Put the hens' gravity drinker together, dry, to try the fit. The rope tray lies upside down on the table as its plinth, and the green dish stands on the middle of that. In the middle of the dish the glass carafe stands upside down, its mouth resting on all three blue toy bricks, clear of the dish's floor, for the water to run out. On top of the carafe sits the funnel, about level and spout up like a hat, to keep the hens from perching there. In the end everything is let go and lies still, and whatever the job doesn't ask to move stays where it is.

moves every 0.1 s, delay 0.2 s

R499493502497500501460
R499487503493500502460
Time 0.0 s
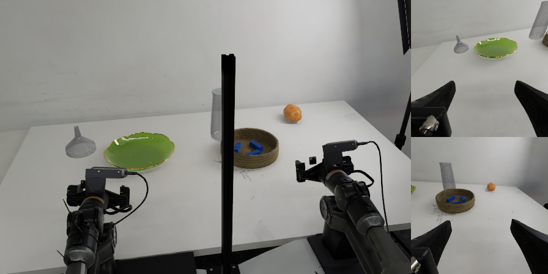C530 R574653478490524597599492512093 L427656454489533594599513508100

R497475512487501504461
R496468520482502506480
R495468532479503506492
R493472540478504506500
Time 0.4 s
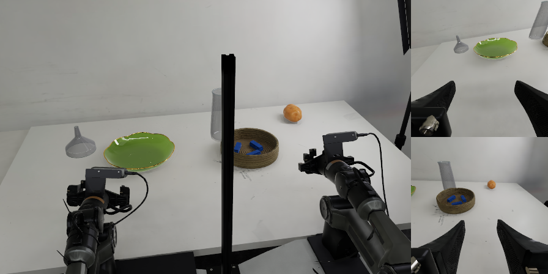C530 R574644482491537592599497511047 L427656454489533594599513508100

R492483543480505504500
R492491543482505503500
R494496541485505501500
R494501541486504500500
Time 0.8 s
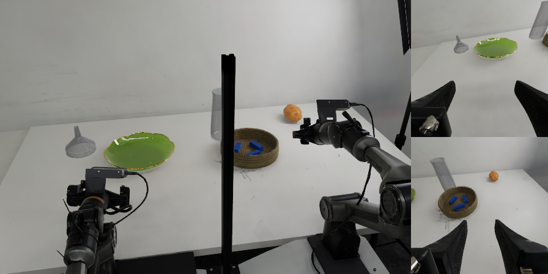C530 R570637496491556582600506507046 L427656454489533594599513508100

R493505541487504500500
R493508542487505500500
R492513541487505499500
R492517541488505499500
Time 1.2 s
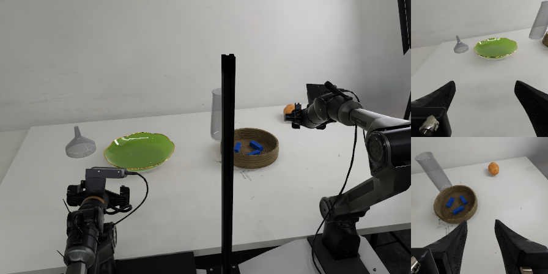C530 R568637508494566575600507501046 L427656454489533594599513508100

R492520539488505498500
R492522538489504498500
R492524536490504498500
R493527535490504498500
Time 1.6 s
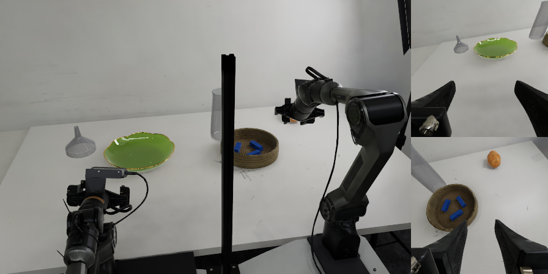C530 R565643521498576565600507495046 L427656454489533594599513508100

R493529533491505497500
R493531531491505497500
R493530528492504497500
R496523520494503497500
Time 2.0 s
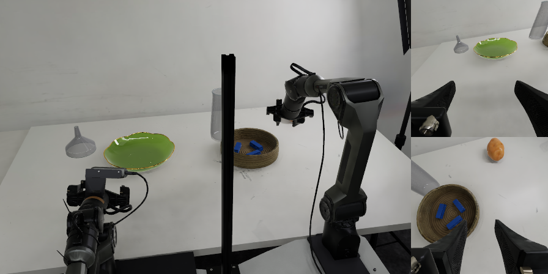C530 R562652533502582557599505489046 L427656454489533594599513508100

R498521513496502498500
R499521509497502498500
R499520507498501498500
R499517507
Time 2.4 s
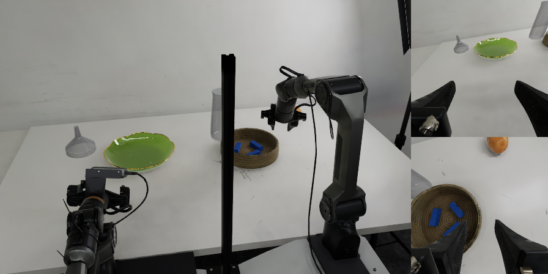C530 R561661538506586551599502485046 L427656454489533594599513508100

R498513508500500499500
R498512507
R498512506
R498510506500499499500
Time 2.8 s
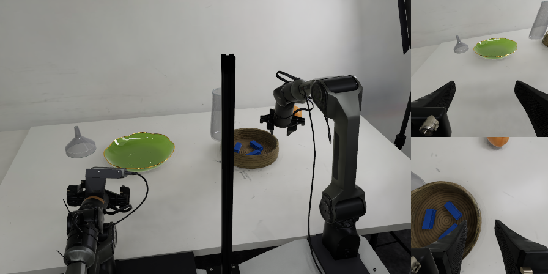C530 R560665539507586550599501484046 L427656454489533594599513508100

R498510506
R498510505499499499500
R499507505
R499504504
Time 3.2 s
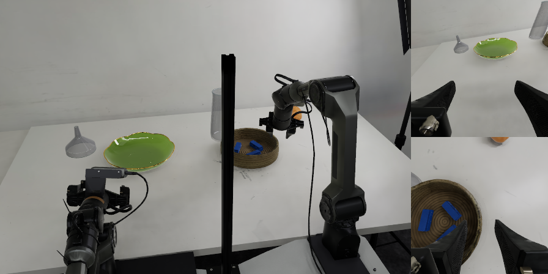C530 R560668540507587549599501484046 L427656454489533594599513508100

R499502504
R499501503
R499502503
R499502503
R499501503
R500500502
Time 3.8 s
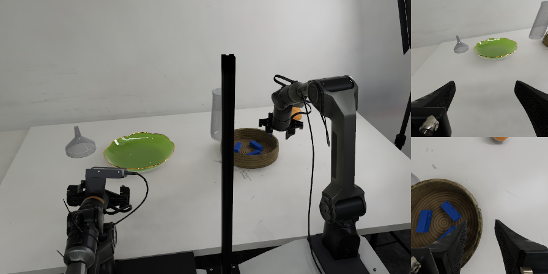C530 R560668540507587549599501484046 L427656454489533594599513508100

hold
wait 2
R500507501
R500514502
R500520502
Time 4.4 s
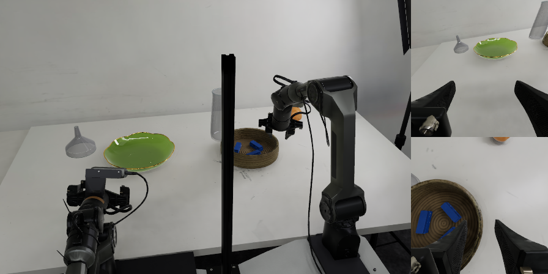C530 R560669541507587549599500485046 L427656454489533594599513508100

R501522500
R501520499
R501517499
R501514499
